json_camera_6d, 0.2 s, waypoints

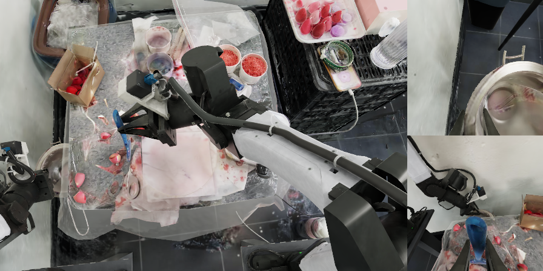R -145 -20 528, -97 19 17, -9 -89 45, 16. L -403 95 708, -15 -33 93, 98 -19 9, 18. Camera 682, 5 -29 -96
{"right": {"position": [-0.145, -0.020, 0.528], "rotation": [-0.240, -0.420, -0.875, -0.095, -0.887, 0.452], "gripper": 0.016}, "left": {"position": [-0.403, 0.095, 0.708], "rotation": [-0.152, -0.925, -0.348, 0.977, -0.194, 0.089], "gripper": 0.018}}

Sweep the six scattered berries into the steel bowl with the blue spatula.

{"right": {"position": [-0.144, -0.018, 0.528], "rotation": [-0.241, -0.428, -0.871, -0.107, -0.881, 0.462], "gripper": 0.000}, "left": {"position": [-0.404, 0.094, 0.710], "rotation": [-0.159, -0.927, -0.341, 0.976, -0.200, 0.090], "gripper": 0.001}}
